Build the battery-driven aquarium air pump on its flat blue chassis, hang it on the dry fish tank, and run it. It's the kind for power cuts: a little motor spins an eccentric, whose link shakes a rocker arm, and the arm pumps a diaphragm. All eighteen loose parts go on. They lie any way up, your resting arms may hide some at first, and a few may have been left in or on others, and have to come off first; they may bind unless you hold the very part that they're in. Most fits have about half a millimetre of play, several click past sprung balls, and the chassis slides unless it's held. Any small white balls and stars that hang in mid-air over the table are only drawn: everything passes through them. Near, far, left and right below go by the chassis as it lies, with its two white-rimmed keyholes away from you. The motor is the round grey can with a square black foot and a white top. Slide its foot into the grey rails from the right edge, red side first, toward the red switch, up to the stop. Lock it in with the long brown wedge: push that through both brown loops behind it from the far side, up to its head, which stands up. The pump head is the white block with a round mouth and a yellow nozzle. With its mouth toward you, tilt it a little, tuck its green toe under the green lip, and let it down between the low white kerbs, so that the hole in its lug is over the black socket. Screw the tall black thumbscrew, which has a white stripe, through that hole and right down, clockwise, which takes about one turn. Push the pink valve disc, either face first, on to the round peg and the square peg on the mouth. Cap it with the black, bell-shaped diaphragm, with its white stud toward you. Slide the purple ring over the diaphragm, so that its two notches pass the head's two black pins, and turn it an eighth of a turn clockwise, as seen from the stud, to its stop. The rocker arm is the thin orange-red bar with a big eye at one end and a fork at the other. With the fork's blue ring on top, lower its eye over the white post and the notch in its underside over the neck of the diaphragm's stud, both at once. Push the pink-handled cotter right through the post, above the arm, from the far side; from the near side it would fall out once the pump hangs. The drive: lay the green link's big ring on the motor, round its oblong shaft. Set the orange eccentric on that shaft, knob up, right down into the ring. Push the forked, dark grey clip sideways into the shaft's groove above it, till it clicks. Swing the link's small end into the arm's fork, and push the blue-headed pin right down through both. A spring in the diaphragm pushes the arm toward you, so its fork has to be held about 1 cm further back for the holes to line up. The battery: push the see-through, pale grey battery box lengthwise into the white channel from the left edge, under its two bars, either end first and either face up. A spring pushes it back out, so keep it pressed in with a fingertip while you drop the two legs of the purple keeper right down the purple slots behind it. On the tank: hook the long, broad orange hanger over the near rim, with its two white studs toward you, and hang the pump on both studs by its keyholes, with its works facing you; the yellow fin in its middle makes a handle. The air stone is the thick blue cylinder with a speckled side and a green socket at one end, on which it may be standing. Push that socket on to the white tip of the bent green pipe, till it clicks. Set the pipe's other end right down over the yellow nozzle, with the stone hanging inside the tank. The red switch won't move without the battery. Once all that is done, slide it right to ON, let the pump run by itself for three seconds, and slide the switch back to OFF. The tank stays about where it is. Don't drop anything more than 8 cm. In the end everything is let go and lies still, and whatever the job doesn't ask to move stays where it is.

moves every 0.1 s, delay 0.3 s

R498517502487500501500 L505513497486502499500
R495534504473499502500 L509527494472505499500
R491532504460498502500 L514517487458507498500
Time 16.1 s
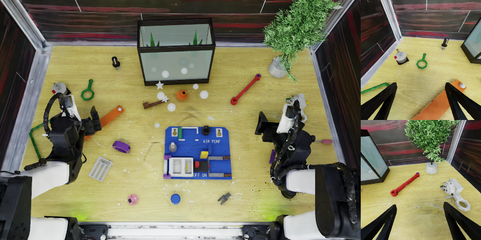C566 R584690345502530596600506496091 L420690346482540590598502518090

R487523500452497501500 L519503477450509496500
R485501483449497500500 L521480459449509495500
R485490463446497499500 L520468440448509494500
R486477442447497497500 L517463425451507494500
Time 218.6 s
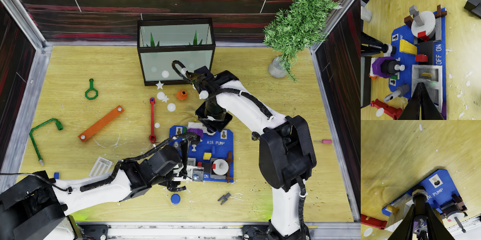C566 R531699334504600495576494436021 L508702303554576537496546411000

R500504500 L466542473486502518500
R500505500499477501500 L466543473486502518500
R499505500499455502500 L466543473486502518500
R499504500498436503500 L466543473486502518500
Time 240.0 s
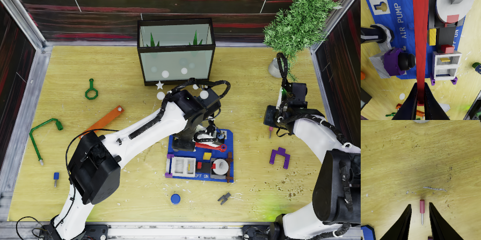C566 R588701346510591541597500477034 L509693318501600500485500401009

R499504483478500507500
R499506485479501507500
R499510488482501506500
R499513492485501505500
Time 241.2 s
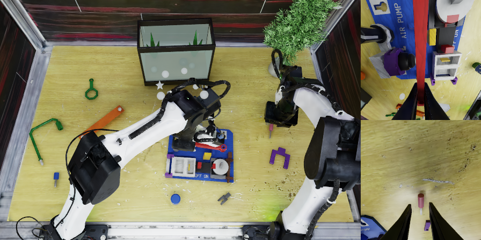C566 R587706342502600503597499476034 L509693318501600500485500401009

R499502497
hold
hold
hold
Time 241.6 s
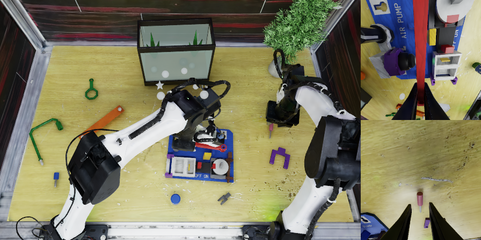C566 R588706341500600500597500475034 L509693318501600500485500401009

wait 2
R501503502
R501506502
R501506502
R501508502
R501509502
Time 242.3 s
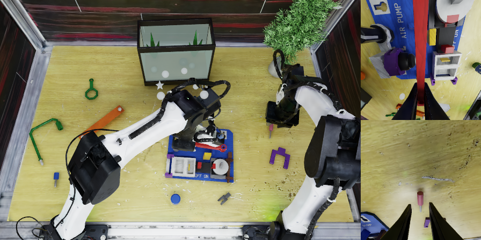C566 R588706341499600499597500476034 L509693318501600500485500401009

R501510501
R500512500
R500513498
R500512497
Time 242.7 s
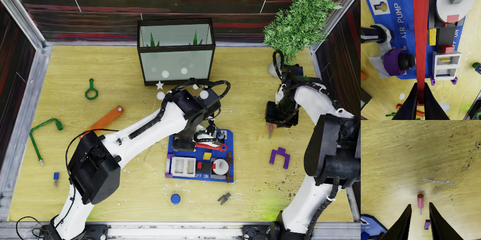C566 R588707342500600500597500476034 L509693318501600500485500401009

R500511495
R500509495
R500508495
R500507495
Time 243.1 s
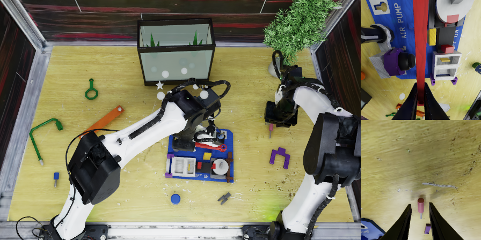C566 R588709343500600501597501476034 L509693318501600500485500401009

R500507494
R500506495
R500504497
hold
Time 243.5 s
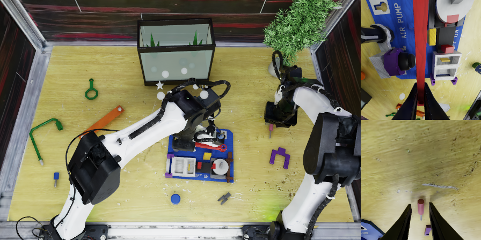C566 R588710343500600501597501476034 L509693318501600500485500401009

hold
hold
hold
hold
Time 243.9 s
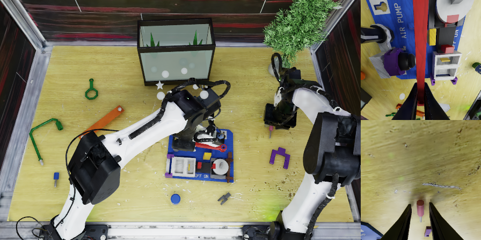C566 R588711342500600500597500476034 L509693318501600500485500401009

R500499499500501500471
R500499500500501500471
R500499500500501500487
R500499500500501500495
R500499500500501500495
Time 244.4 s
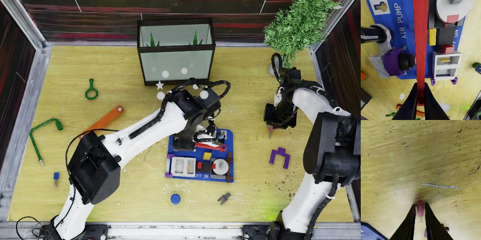C566 R588711342500600500597500476015 L509693318501600500485500401009

R500499500500501500495
hold
hold
R500489499
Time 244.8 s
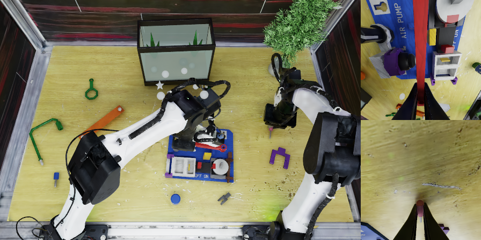C566 R588711342500600500597500476012 L509693318501600500485500401009

R499479497
R499469499502500500490
R498458504507500499490
R498446509514499498490
R497439509518499497490
R493430505522499496490
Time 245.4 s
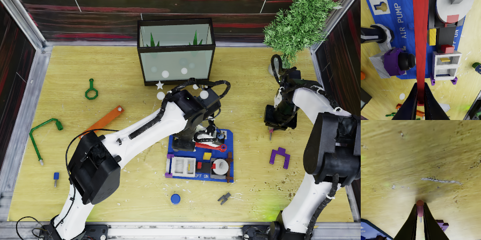C566 R588710340499600496597500475012 L509693318501600500485500401009

R490426498525498495490
R483424490527497494490
R479424487529497494490
R475426484532497494490
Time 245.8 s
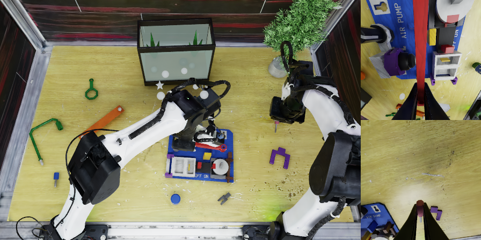C566 R588695342501599511597502475012 L509693318501600500485500401009

R474430481534497495490
R471435476536497497490
R469436474538498499490
R466442471541498504490
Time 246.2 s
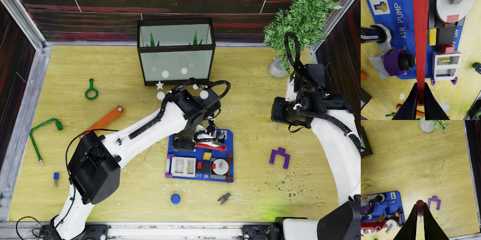C566 R579670334504591541598504481012 L509693318501600500485500401009

R464445469544498508490
R460459467542496516490
R456467468540495523490
R452485474531494526490
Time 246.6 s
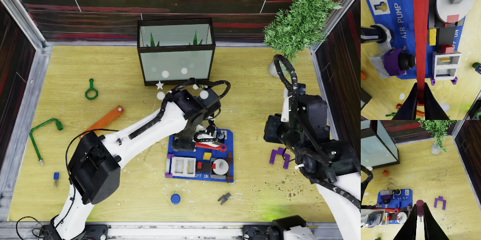C566 R567655321498572569599509492012 L509693318501600500485500401009

R449495478523493527490
R449508483514494521490
R451513484509495518490
R454518485505497511490
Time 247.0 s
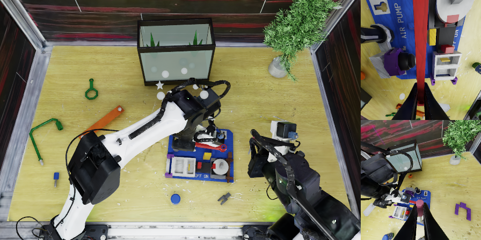C566 R550654306474546585596525515012 L509693318501600500485500401009

R456525485503497506490
R460533484501497497490
R464538484501497491490
R471536489502499488490
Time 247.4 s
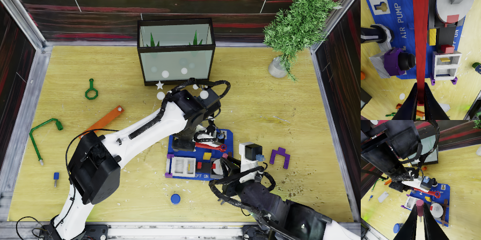C566 R534665298460542581591531529012 L509693318501600500485500401009

R477535493502500486490
R485525498503501489490
R487512502504502494490
R487496504505502501490
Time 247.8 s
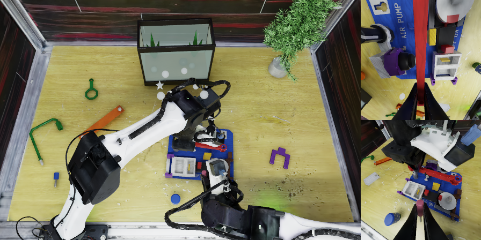C566 R522684291462555575592514536012 L509693318501600500485500401009

R486486505505502506490
R486480505505502509490
R487479505505502509490
R488480505505502508490
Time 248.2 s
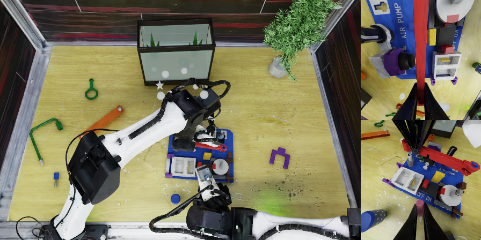C566 R522698289474563573593495537012 L509693318501600500485500401009

R488480505505502508490
R489483504505501507490
R494488502503501505490
R498494501502500502490
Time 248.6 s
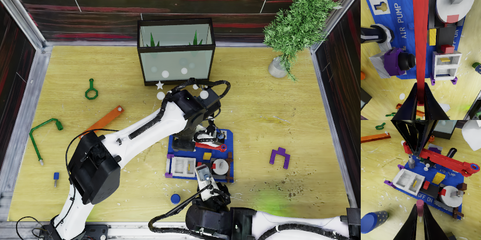C566 R520696290473562574593497536012 L509693318501600500485500401009

R499497500
hold
hold
hold
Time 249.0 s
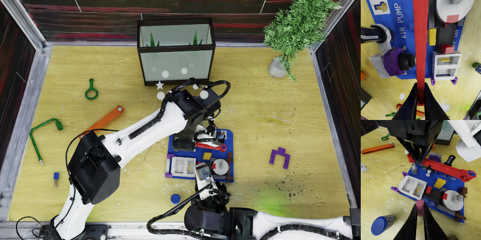C566 R518693291471558576593500536012 L509693318501600500485500401009

hold
L500503501501500501492
L499505503502499502492
L499505502
L498505502
L498505501
L497505501
L497505501
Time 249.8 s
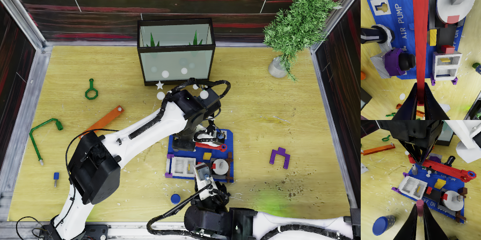C566 R518692291471557576593501536012 L509693318501600500485500401009

L497505501
L498505500
L498505500
L498505499
L499504499
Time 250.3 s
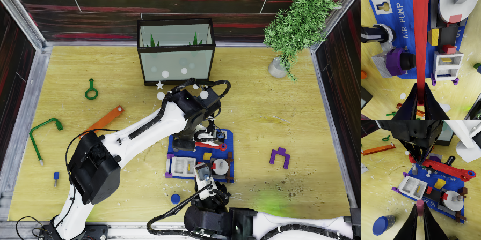C566 R518692291471557576593501536012 L509693319501600501486502401009

L500504499
L500503500
L500503500
L500503500
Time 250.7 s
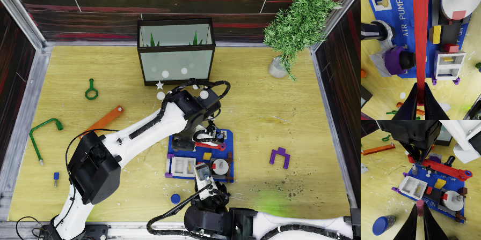C566 R518692291471557576593501536012 L508693319499600502487502401009

L500502499
L500502500
hold
hold
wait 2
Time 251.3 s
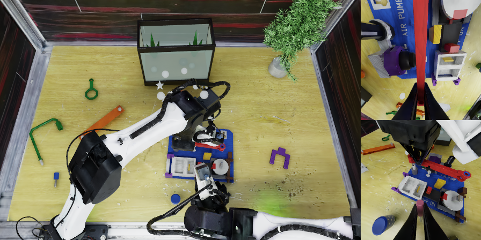C566 R518692291471557576593500536012 L508694319499600502487502401009

hold
L502500499
L503500499500501499492
L503500499
L502500499
L502500499
L501500499
L501500499
L501500499
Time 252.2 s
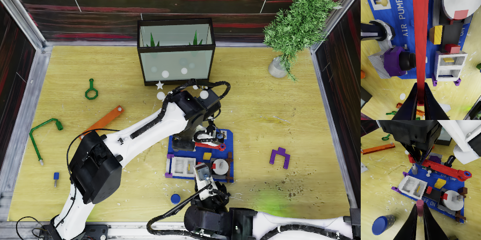C566 R518692291471558576593500536012 L508694319499600502486502401009

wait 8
L500503499
L500506499
L500506499
L500506500
L501507501
L500507500
L500508500
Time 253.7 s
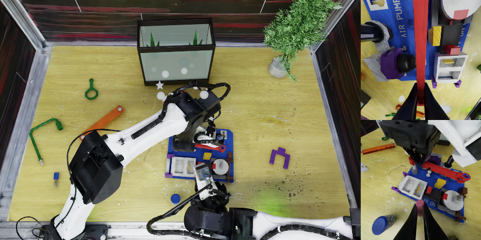C566 R518692291471558576593500536012 L508695319499600501486501401009

L500508500
L500507500
L500505500
L500503500
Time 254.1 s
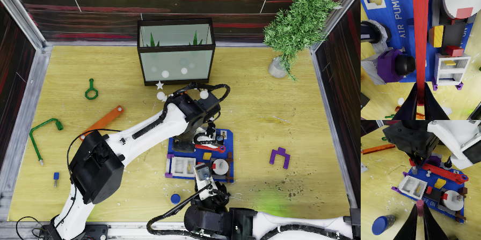C566 R518692291471558576593500536012 L509697319500600502486501401009

hold
hold
hold
L499504501
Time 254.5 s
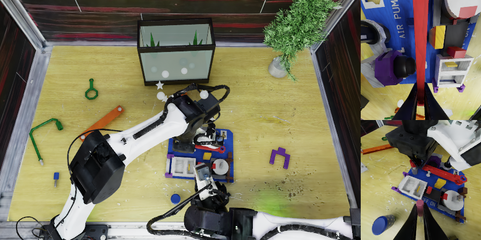C566 R518692291471558576593500536012 L509698319500600502486502401009

L498507502
L498509502
L499510502
L499508502
L500506503
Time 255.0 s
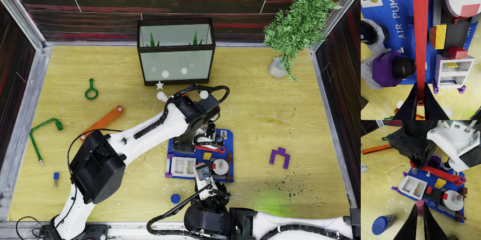C566 R518692291471558576593500536012 L509699319500600502486502401009

L500504503500498500492
L499502503500497500492
L499502502500496500492
L499502503500495500492
